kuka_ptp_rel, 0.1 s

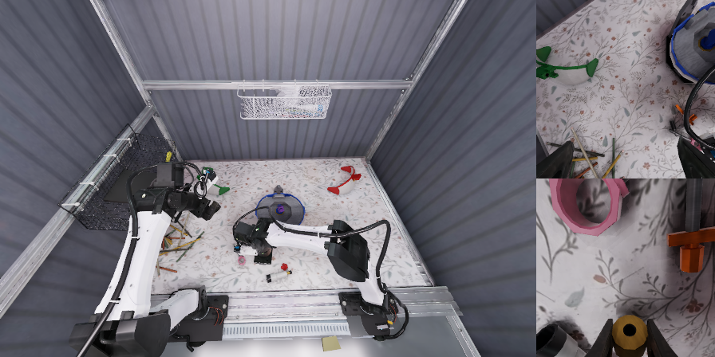R joints 66 125 96 -62 0 -17, 164 71 21, -1 -1 -100, 99 -10 -1, 29. L joints 3 71 77 -65 17 34, 295 270 247, 52 -26 -81, -56 -82 -10, 90. Camera -59 56 792, 64 -1 -77, -2 -100 -1

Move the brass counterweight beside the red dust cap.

R: PTP_REL {A1 0.03, A2 -0.14, A3 -0.19, A4 0.10, A5 0.00, A6 0.03}
R: GRIP(15.6)
L: GRIP(89.8)
